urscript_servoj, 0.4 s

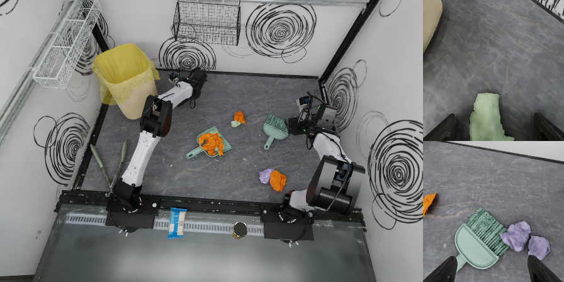R joints -16 78 43 -9 -23 -21, 367 -341 138, 74 20 -65, 26 -97 0, 72. L joints -21 154 130 -46 -41 -64, 572 193 15, 48 51 -71, 75 -66 4, 77. Camera -198 -13 945, 48 2 -88, 6 -100 1
servoj([-0.2775, 1.3640, 0.7457, -0.1619, -0.4029, -0.3699]) # right
rq_move(58) # right
servoj([-0.3739, 2.6947, 2.2648, -0.8055, -0.7195, -1.1247]) # left
rq_move(43) # left

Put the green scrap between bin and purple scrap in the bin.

rq_move(56) # right
servoj([-0.3714, 2.7008, 2.2659, -0.8225, -0.7211, -1.1222]) # left
rq_move(41) # left
